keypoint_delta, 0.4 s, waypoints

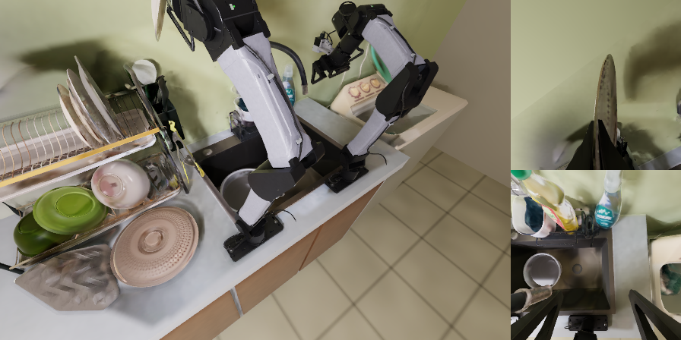R 261 372 813, -26 88 39, 84 1 55, 92. L -166 30 528, -43 -18 89, 69 56 45, 5. Camera 885, 0 75 66, 100 0 0

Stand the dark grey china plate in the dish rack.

R500500500 L457506475412503440427511434
